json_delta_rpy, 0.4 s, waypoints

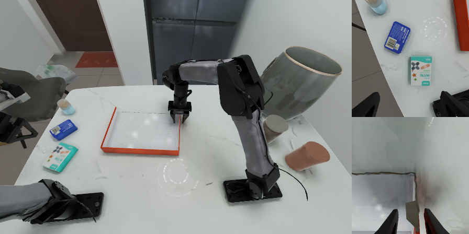R 317 -77 24, -26 3 -96, -12 -99 1, 38. L 201 434 180, 28 -11 -95, -35 -94 1, 86. Camera -65 -4 568, 59 -9 -80, -9 -99 4

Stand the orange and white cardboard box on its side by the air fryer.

{"right": {"grip": 0.00}, "left": {"position": {"x": 0.1, "y": 0.1, "z": -0.2}, "rotation": {"roll": 0.1, "pitch": 0.1, "yaw": 0.1}, "grip": 0.94}}
